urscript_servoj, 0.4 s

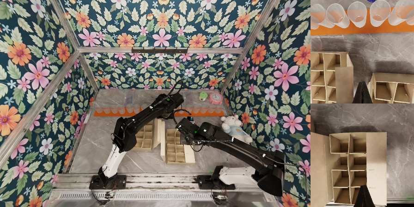R joints 53 72 62 -65 15 54, 191 -137 168, 36 4 -93, -6 -100 -7, 0. L joints -49 126 125 -78 -18 -45, 347 -11 166, 35 7 -93, -2 -100 -8, 0. Camera -125 41 883, 63 0 -78, 0 -100 0
servoj([0.9181, 1.2519, 1.0908, -1.1394, 0.2671, 0.9466]) # right
rq_move(255) # right
servoj([-0.8548, 2.1922, 2.1871, -1.3642, -0.3056, -0.7859]) # left
rq_move(255) # left

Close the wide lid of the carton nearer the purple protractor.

servoj([0.9181, 1.2519, 1.0897, -1.1394, 0.2671, 0.9466]) # right
servoj([-0.7619, 1.9674, 1.8444, -1.1835, -0.2751, -0.6551]) # left
